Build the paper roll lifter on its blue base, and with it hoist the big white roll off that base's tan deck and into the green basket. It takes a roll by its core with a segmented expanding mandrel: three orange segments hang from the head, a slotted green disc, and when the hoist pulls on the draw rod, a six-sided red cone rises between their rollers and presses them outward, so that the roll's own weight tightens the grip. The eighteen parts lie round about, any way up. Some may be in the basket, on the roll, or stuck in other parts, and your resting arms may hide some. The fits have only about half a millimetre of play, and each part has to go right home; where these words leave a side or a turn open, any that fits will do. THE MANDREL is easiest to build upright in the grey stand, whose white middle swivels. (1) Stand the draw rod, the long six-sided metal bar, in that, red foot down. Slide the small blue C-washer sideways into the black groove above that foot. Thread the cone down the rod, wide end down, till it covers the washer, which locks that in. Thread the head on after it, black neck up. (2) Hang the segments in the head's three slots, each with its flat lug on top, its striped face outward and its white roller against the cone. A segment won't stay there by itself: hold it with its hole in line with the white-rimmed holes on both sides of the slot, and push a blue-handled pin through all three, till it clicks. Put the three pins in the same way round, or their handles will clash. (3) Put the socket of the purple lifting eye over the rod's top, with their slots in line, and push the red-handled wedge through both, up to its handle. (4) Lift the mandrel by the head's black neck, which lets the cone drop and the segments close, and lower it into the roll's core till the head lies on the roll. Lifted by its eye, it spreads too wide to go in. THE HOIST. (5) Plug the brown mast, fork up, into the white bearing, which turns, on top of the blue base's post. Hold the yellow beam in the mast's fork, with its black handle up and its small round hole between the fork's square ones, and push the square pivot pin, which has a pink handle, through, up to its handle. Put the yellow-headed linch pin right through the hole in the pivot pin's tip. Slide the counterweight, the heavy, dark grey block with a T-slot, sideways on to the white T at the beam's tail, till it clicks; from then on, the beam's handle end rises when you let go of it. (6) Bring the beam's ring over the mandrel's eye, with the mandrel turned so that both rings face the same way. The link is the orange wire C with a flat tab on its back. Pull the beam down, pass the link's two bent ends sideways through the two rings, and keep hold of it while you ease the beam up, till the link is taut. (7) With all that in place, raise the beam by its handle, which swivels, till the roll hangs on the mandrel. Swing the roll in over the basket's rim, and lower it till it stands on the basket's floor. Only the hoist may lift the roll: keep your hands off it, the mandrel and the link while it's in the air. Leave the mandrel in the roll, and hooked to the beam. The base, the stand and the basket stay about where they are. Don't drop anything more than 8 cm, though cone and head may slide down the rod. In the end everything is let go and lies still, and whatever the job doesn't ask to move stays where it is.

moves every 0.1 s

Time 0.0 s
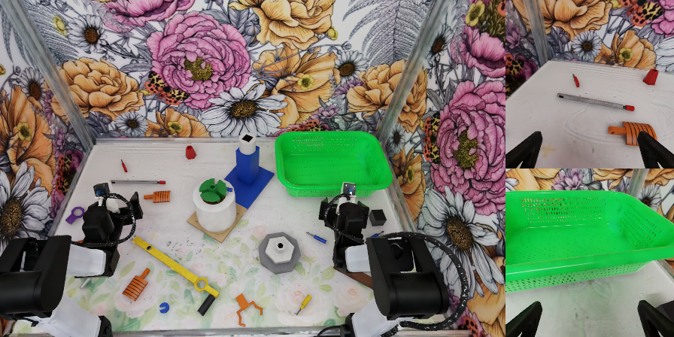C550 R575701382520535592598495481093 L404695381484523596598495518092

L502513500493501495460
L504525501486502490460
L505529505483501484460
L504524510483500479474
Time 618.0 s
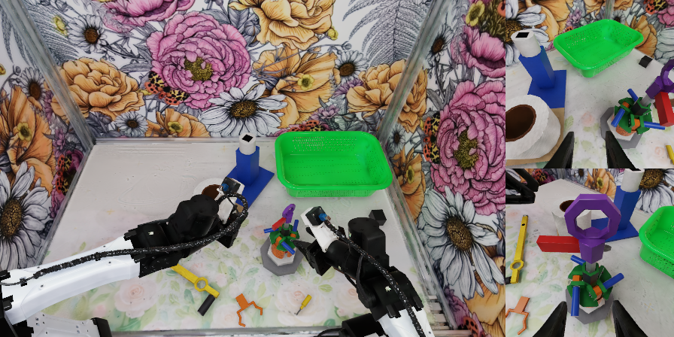C550 R535673337441549564573499568044 L498663348555547569579499438030

R499507501 L496507505
R499507500 L497507503
R499504500 L498506502
L499505501
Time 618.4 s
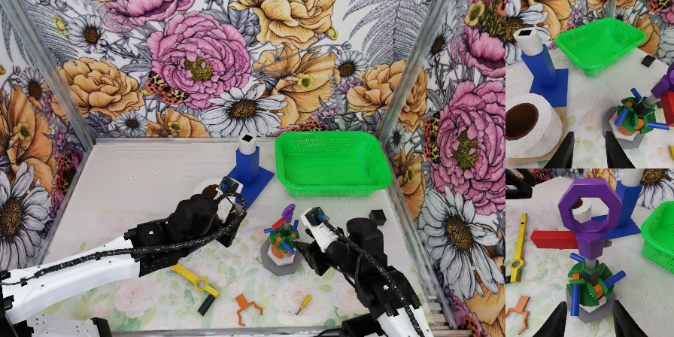C550 R535675337441550563574501568044 L497664349554548569579499439030

L500504501
L500503501
L500504501
L500503501
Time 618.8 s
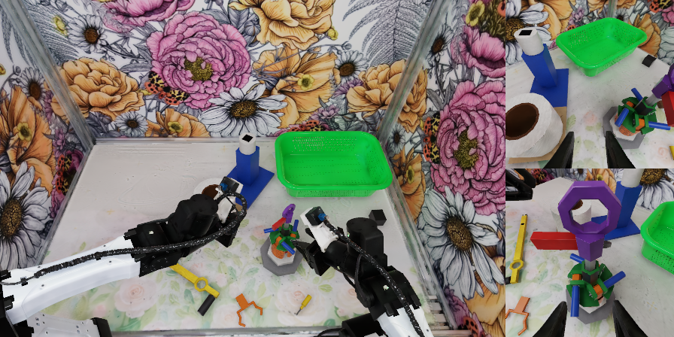C550 R535675337441550564574501568044 L497664349554548570580499439030

L500503501
hold
hold
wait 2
R496495513505501501500
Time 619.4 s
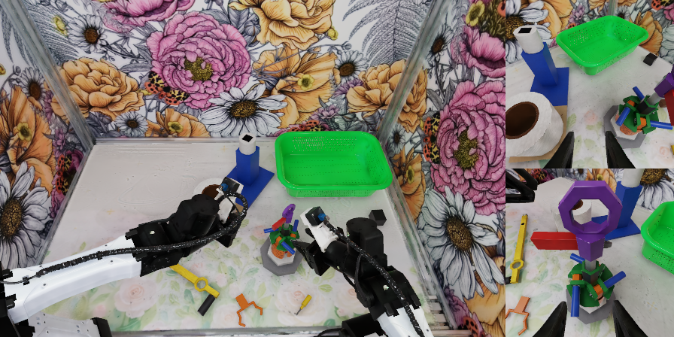C550 R535675337441550564574501568044 L497665349553549569580499440030

R493490525509503502500
R494490526510504502500
R493496522507504502500
R493501517504503501500
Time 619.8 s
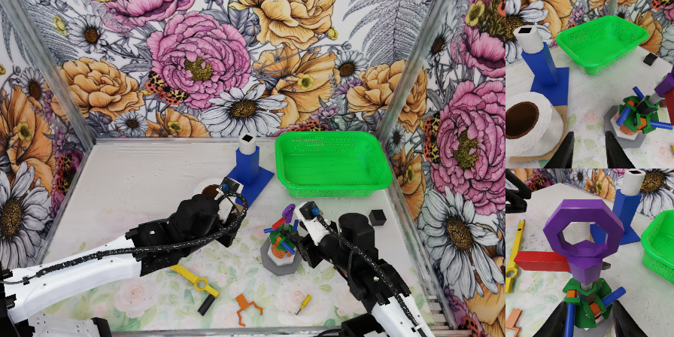C550 R531675343440546565573499568044 L497665349553549570580499440030

R492505513
R496504511501502500500
R498503508
R499501508501502500500
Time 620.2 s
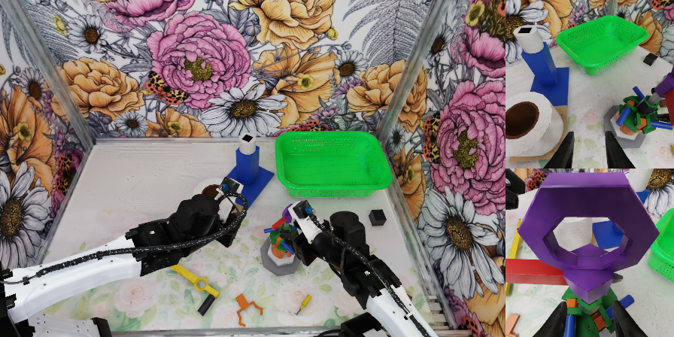C550 R528678344439547564572500569044 L497665349553549570580499440030

R498503506
R498504506500502499500
R499503504
R500502504500502499500
